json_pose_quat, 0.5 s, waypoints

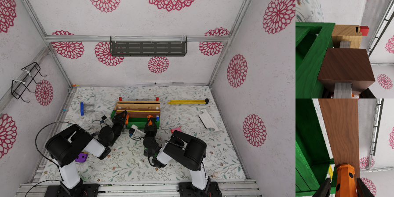R 328 -64 136, 100 -5 -1, 0 -13 99, 43. L 373 80 144, 92 -40 -1, 1 0 100, 44. Camera -117 -51 881, 64 0 -77, -1 -100 -1
{"right": {"position": [0.328, -0.064, 0.136], "rotation": [0.477, 0.544, 0.455, 0.519], "gripper": 0.043}, "left": {"position": [0.373, 0.080, 0.144], "rotation": [0.589, 0.593, 0.389, 0.387], "gripper": 0.044}}

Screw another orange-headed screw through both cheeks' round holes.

{"right": {"position": [0.326, -0.066, 0.139], "rotation": [0.514, 0.503, 0.496, 0.487]}, "left": {"rotation": [0.590, 0.593, 0.389, 0.386], "gripper": 0.040}}
